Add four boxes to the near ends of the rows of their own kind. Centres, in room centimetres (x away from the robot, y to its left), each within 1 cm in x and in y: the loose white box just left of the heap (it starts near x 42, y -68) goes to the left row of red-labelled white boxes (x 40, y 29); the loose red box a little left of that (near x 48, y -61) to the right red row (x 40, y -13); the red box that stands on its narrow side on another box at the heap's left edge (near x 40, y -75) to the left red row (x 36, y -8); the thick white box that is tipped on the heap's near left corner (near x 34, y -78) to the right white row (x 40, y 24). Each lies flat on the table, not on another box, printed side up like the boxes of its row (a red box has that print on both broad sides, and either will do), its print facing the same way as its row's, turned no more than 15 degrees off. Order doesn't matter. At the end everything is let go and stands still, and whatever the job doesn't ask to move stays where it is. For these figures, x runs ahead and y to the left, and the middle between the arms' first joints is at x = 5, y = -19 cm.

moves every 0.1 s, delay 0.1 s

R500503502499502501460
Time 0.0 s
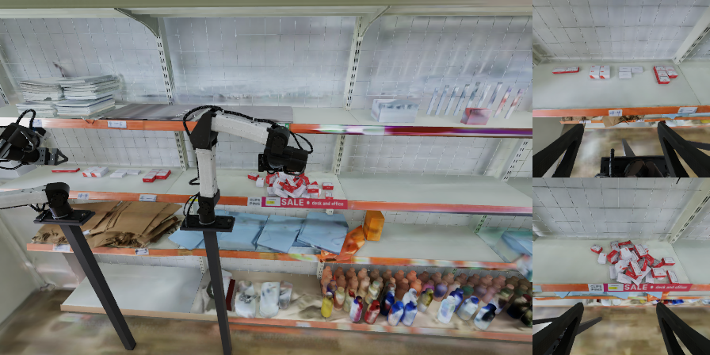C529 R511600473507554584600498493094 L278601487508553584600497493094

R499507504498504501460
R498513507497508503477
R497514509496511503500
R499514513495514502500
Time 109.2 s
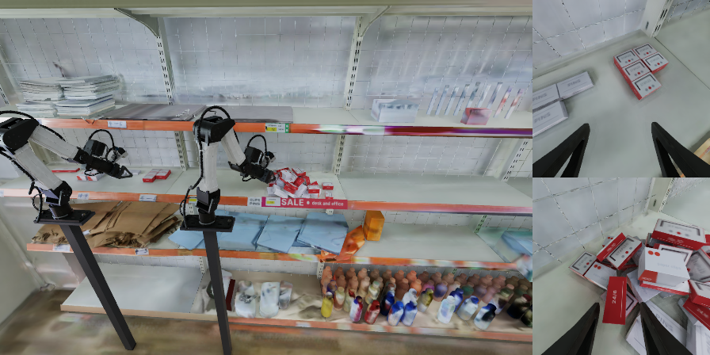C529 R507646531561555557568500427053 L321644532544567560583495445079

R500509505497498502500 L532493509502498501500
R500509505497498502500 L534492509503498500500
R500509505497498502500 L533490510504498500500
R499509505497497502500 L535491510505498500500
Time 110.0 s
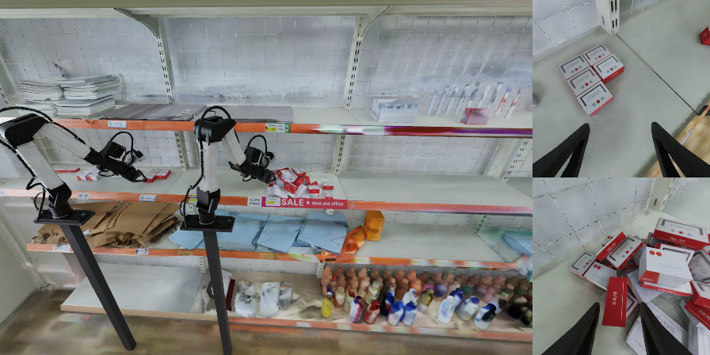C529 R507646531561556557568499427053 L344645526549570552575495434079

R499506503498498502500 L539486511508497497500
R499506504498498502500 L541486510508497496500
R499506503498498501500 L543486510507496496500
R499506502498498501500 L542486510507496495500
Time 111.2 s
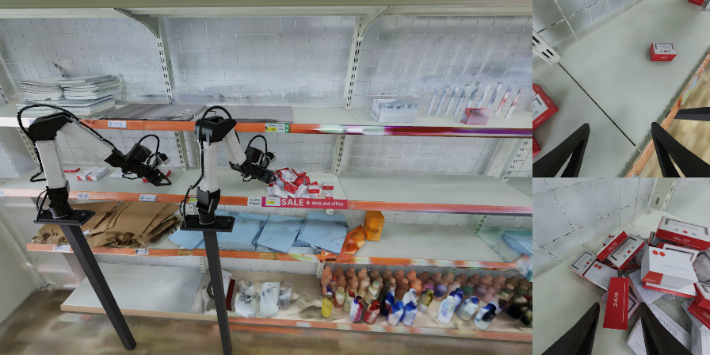C529 R507647532560556557569499428053 L379645517558567546565497424079

R499505501 L544490504507496493500
R499504501 L547491503507496493500
R499504501 L548493504508496493500
R499505501 L545493504507496493500
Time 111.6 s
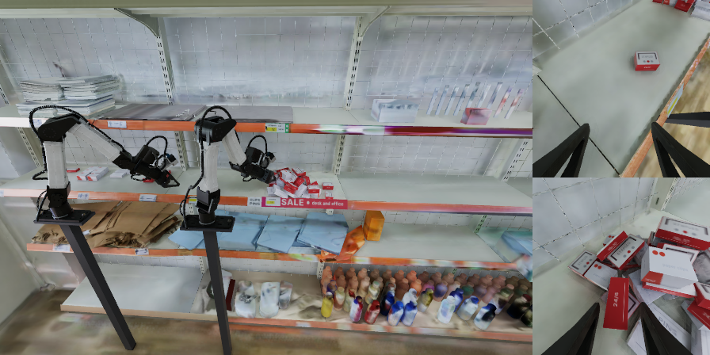C529 R507647532560556557569499428053 L392645514561565546562497422079

R498504502 L547496505507496493500
R498504501 L545497506507495493500
R499505501 L545498507507495493500
R499504501 L531497507506495494500
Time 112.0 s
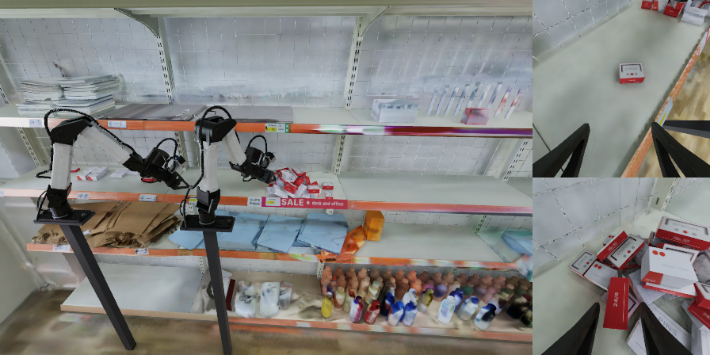C529 R507647532560556557569499428053 L404646513563563545559498420079

R499505501 L526498510506494494500
R499504501 L524499513505494494500
R499505501 L526501513505494494500
R499505501 L524502511505495495500
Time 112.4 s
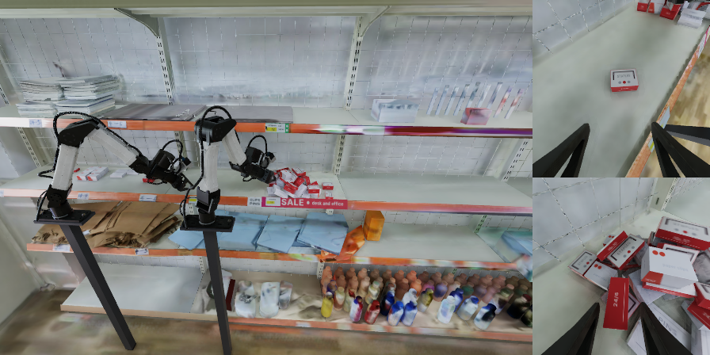C529 R507647532560556557569499428053 L409648514564562546559498419079

R498504502 L521500510505495495500
R498504502 L519499510505495495500
R499504501 L518499511505495495500
R499505501 L518500511505495495500
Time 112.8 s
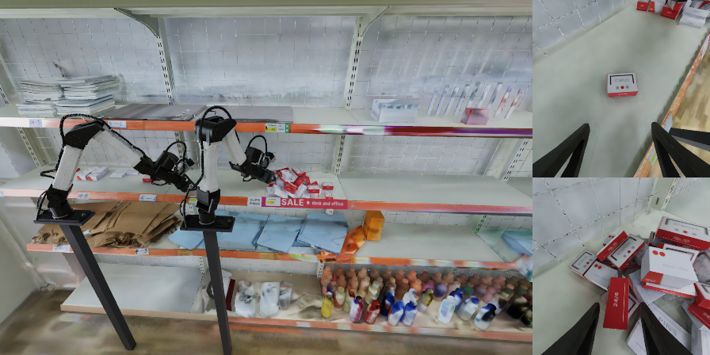C529 R507647532560556557569499428053 L412650515564562546559498419079

R499504501 L517501512505495495500
R499504501 L515501512505495495500
R499504501 L514498511505495495500
R499504501 L512496510505495495500
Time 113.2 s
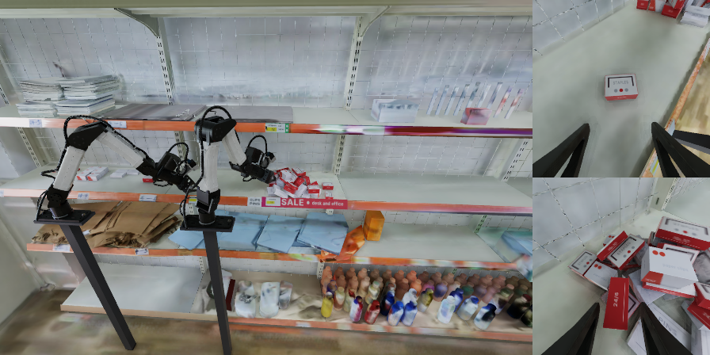C529 R507647532560556557569499428053 L413651515564562546559498419079

R499504502 L512495510505495495500
R499504501 L511496510505495495500
R499504501 L511496510505495495500
R499502501 L511496510505495495500
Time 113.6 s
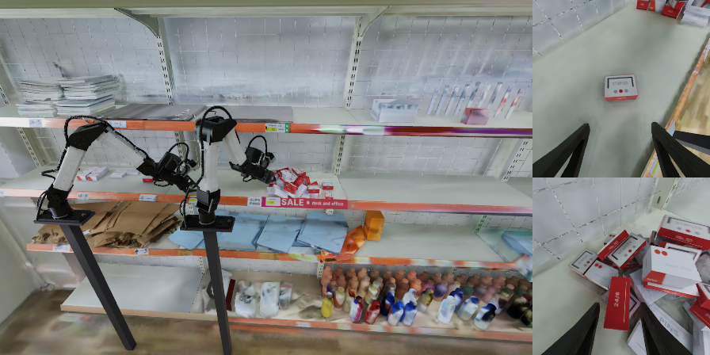C529 R506647532559556557570499428053 L413651516564562546559498419079

R499502501 L511496510505495495500
R500502501 L511496510505495495500
R500502500 L508496508504495496500
R500502500 L505496505503496497500
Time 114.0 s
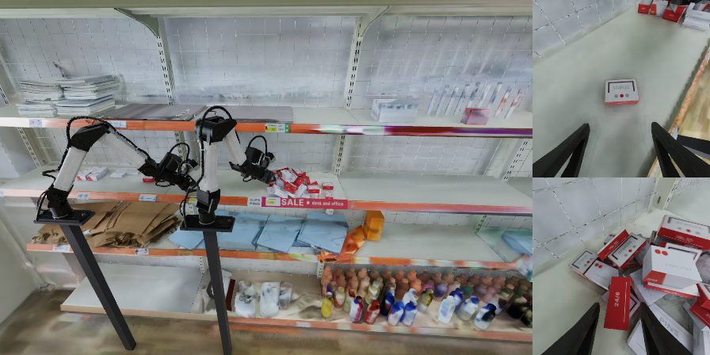C529 R506647532559556557570499428053 L415651518564559549561499421079

R500502500 L504495502502497497500
R499502501 L503497500501498498500
R499502501 L503498499
R500502501 L503499499
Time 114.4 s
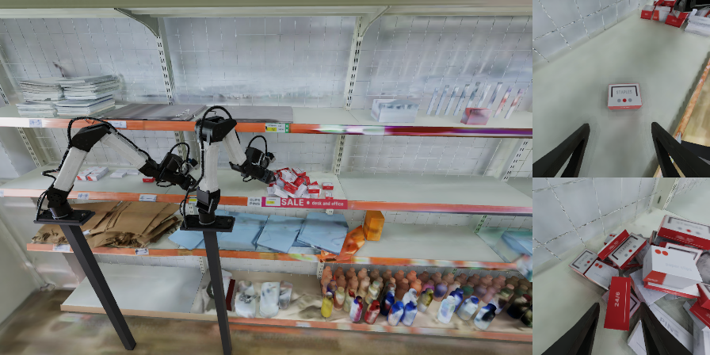C529 R506647532559556557570499428053 L415651518564558551562500422079

R500502500 L503499499
R500502500 L502499499
R500502500 L502500498
R499502500 L502500498
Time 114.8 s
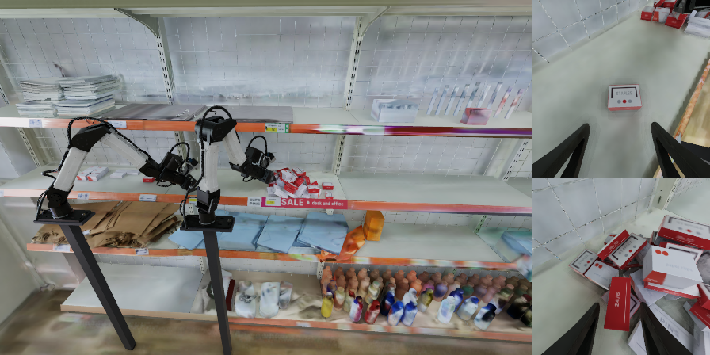C529 R506647532559557557570499429053 L416650518564558551562500422079

R499502500 L502500498
R499502500 L502500498
R500502500 L502500498
R500502500
hold
R500502500
hold
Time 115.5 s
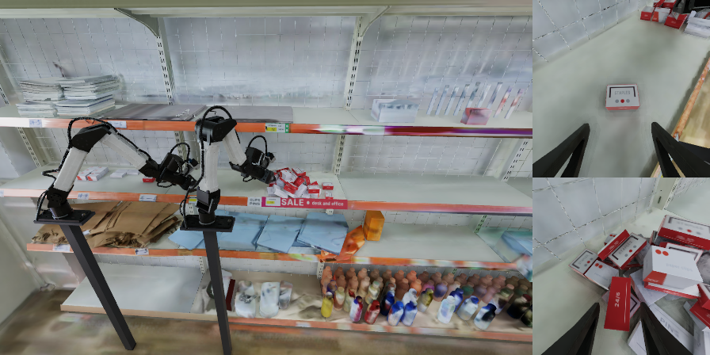C529 R506647532559557557570499429053 L416650518564558551563499422079

hold
hold
hold
hold
